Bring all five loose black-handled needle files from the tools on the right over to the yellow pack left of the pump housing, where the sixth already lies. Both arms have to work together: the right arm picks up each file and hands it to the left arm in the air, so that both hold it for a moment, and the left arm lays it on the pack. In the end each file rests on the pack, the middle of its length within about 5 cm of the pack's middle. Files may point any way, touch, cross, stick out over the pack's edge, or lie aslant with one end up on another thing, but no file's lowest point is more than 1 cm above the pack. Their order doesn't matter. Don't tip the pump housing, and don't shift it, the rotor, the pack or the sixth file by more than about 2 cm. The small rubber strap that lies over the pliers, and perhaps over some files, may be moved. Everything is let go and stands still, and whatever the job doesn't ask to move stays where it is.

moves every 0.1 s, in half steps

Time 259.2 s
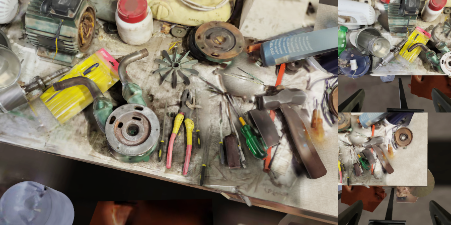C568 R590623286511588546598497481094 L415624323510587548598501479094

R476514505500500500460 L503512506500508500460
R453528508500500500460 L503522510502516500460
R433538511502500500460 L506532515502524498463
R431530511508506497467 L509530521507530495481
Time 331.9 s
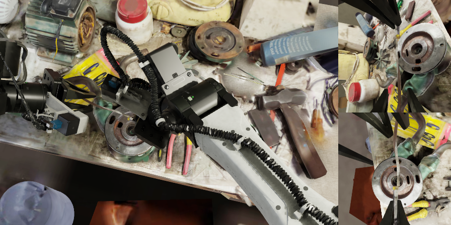C568 R485664315451585520537500593005 L461670324580557518469565430027

L502512500
L502504500
hold
hold
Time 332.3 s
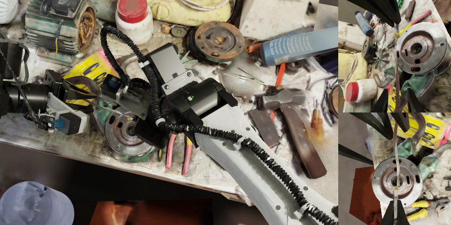C568 R485664315451585520537500593005 L462671324580557518470564429027

hold
hold
L500502498500502500473
L500500498500502500473
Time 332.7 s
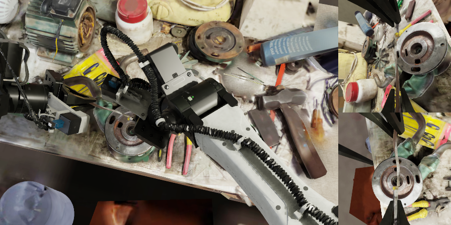C568 R485664315451585520537500593005 L462671324580557518470564429005

L500500498500502500492
hold
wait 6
R498500502500500500540
R498500502500500500540 L498500500
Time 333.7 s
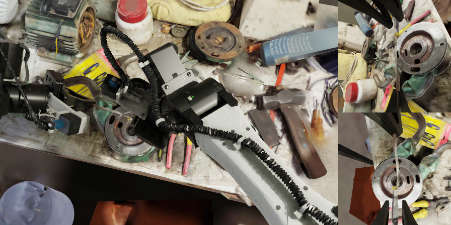C568 R485663315451585520537500593030 L462671324580557517469564430002

R520482495500502498527 L475496497496498501499
R541468486 L453494494496494499499
R566478481497510494500 L441490494492486499499
R588486480497516492500 L442484492488482498499
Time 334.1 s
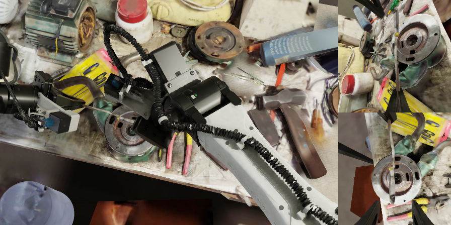C568 R488663315452586519538501592045 L455673325579559519472561426002

R606496476497520492500 L449480485486480498499
R586498478497516492500 L463480483490484497499
R584508479497518490500 L461482483488482498499
R586514480496518488500 L459486483486480498499
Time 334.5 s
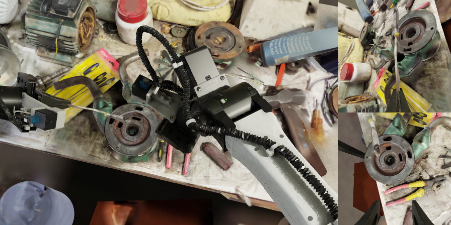C568 R499665313456587520546503589045 L448671324577560523479557421002

R602520476496522486500 L449488483482474498499
R585510486501520490500 L462488485484480498499
R581516487503520490500 L461488483483478496499
R577526488503520490500 L457490484481476496499
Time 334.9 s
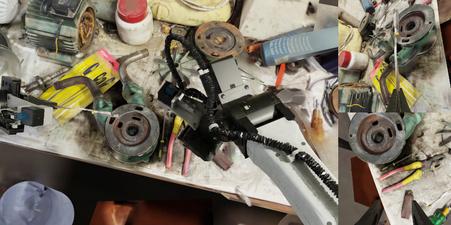C568 R511670311462590520553504584045 L441671322574562526487551415002

R587538486500522488500 L447486485480472499499
R572526494503518490500 L462486485484478498499
R558532498505520491500 L462484487482476498499
R550544497507520491500 L454482490482474500499
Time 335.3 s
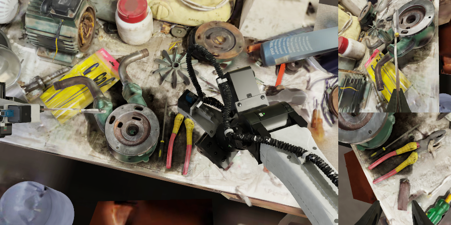C568 R519676309467592519559504580045 L436671321572564528495544410002

R554562495505524489500 L442478492482470500499
R548570499505524489500 L430476491478464503499
R539572507507522491500 L422478488474460504499
R528574510507516495500 L415484485470456504499
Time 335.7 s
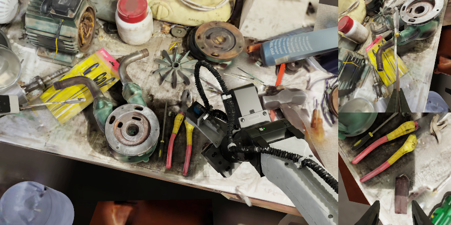C568 R524688307472593522565502576045 L424669320567566534514534407002

R523580507503514495500 L413490482468456504499
R521560505501512496500 L416508479464456503499
R519534506503510495500 L418522479462456503499
R519514504503510495500 L433548481460456501499
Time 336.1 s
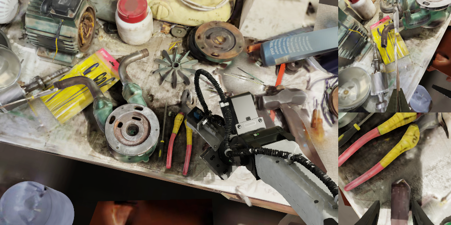C568 R525695309472593523566501575045 L411671318559571538534521408002

R520512499501510496500 L443562483460456503499
R521514493499510496500 L464576487460454503499
R521514491497510494500 L472590490462452505499
R519512491497508496500 L480596499471458506499
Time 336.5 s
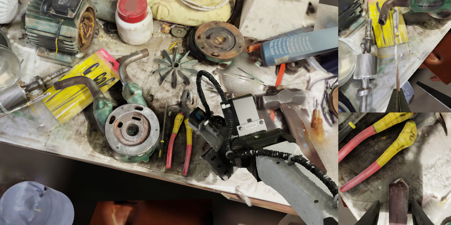C568 R526696308473593524567501574045 L407681315553577535551504414002

R512504496499506496500 L481598509481466509499
R506502497 L486586514489476510499
L507564535495482509499
L526542555501488510499
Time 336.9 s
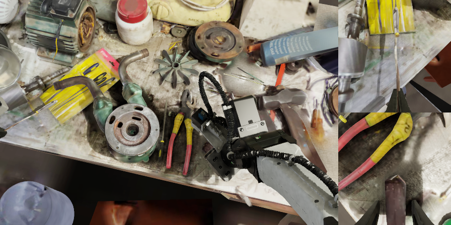C568 R527697308475594524569500572045 L410694316550580532558496418002

R498496500 L543530567503490510499
R498496500 L548520568503486508499
R498496500 L548514570503484506499
R498496500 L546508572503482506499
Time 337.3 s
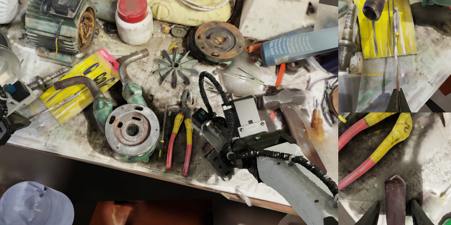C568 R527697308475594524569500572045 L421697323550581530556496417002

R498496500 L524504559503482506499
L517496564505482507499
L515492567507484507499
L519492566509486507499
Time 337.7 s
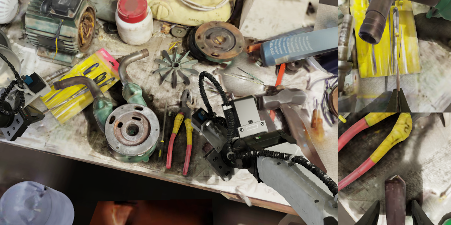C568 R527697308475594524569500572045 L427699328549582529558494419002

L516490558509488507499
L510490555511488507499
L505490554511488507499
L505492552511490507499
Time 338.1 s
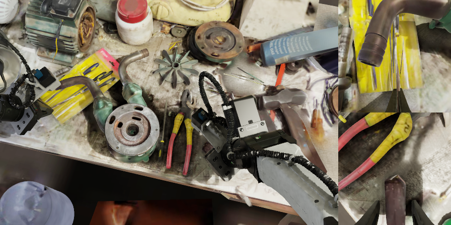C568 R527697308475594524569500572045 L431699331549582529558494419002

L504492548511490507499
L502492546509490507499
L502492544509490507499
L502494544509490507499
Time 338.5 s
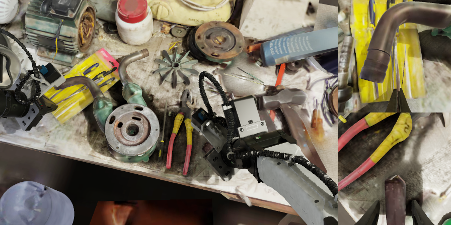C568 R527697308475594524569500572045 L433700333549582530559495419002

L499494538509490507499
L495494535509490505499
L492494531509490505499
L490494530509490507499
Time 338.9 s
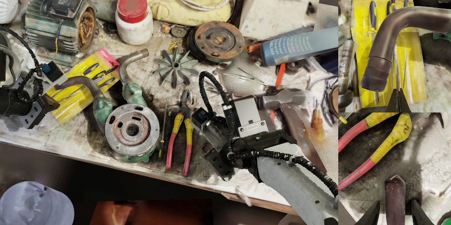C568 R527697308475594524569500572045 L434700334548582530559495419002

L490492530507492507499
L492492529507492507499
L492494527507492505499
L493494519506494503499
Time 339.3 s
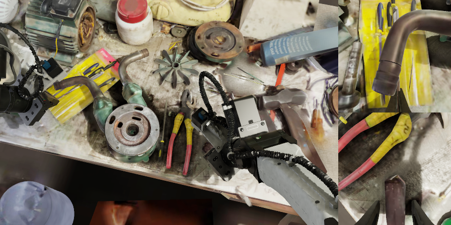C568 R527697308475594524569500572045 L433699337546583533561498421002

L495496511
L499496506
L501496504
hold
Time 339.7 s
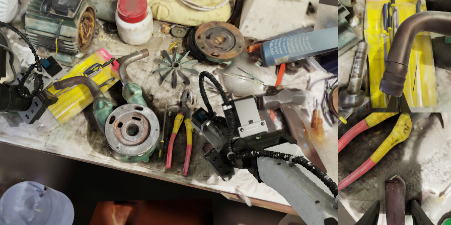C568 R527697308475594524569500572045 L433699338544583535562499422002

hold
hold
R500500500500500500474 L500490498502502498514
R500500500500500500474 L497484496503502495509
R500498500500500500486 L497476496505502495505
